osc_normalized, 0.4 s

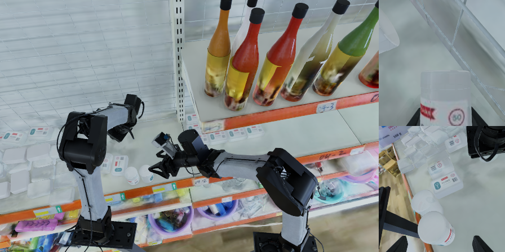R 235 157 110, 4 88 -47, 92 -21 -32, 72. L 397 366 25, 18 52 -83, 94 -34 -2, 47. Camera -112 27 885, 55 2 -83, 7 -100 2

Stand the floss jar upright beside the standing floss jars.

[0.088, -0.007, 0.061, 0.130, 0.270, -0.013, -0.53, -0.073, -0.067, 0.275, 0.011, -0.057, -0.324, 0.94]
